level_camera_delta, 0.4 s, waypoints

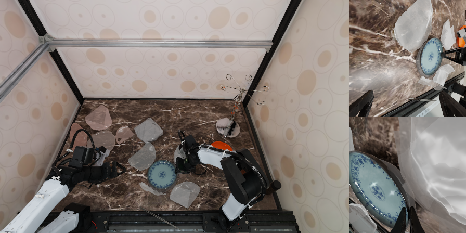R 28 870 338, -50 87 -6, 86 50 9, 4. L -248 777 293, 56 78 30, 80 -60 6, 94. Camera 893, 1 78 63, 100 -2 0

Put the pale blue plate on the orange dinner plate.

R502439501501501500496 L500500500500500500501
